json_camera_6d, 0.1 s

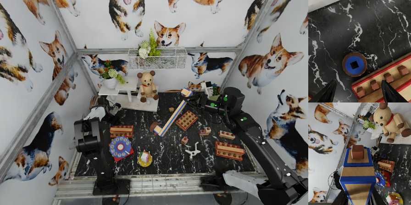R 155 -10 626, -88 -25 41, 32 33 89, 31. L -288 133 973, 16 36 92, 88 37 -30, 70. Camera 884, 0 -65 -76
{"right": {"position": [0.155, -0.010, 0.626], "rotation": [0.359, -0.909, 0.211, 0.322, 0.333, 0.886], "gripper": 0.031}, "left": {"position": [-0.288, 0.133, 0.973], "rotation": [0.449, -0.857, 0.254, 0.879, 0.371, -0.300], "gripper": 0.070}}

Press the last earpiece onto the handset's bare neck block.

{"right": {"position": [0.155, -0.010, 0.627], "rotation": [0.359, -0.909, 0.211, 0.322, 0.333, 0.886], "gripper": 0.000}, "left": {"position": [-0.294, 0.131, 0.979], "rotation": [0.418, -0.873, 0.252, 0.891, 0.339, -0.302], "gripper": 0.070}}
